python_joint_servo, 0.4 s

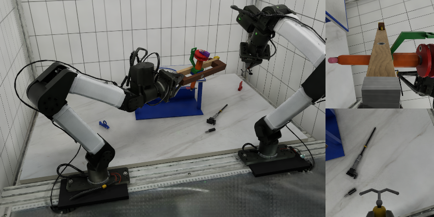R joints 23 56 82 -88 18 37, 185 -285 288, 52 -12 -85, -31 -95 -6, 11. L joints -63 60 27 32 -7 -75, 179 -17 259, 54 -84 -2, -21 -15 97, 24. Camera -759 259 685, 85 -19 -49, -22 -98 0
right.servo_j([0.399, 0.985, 1.429, -1.536, 0.318, 0.654])
right.gripper.move(0.011)
left.servo_j([-1.106, 1.046, 0.468, 0.566, -0.119, -1.308])
left.gripper.move(0.024)

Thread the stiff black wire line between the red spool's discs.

right.servo_j([0.442, 1.049, 1.619, -1.397, 0.296, 0.644])
right.gripper.move(0.000)
left.servo_j([-1.114, 1.056, 0.472, 0.592, -0.108, -1.316])
left.gripper.move(0.000)
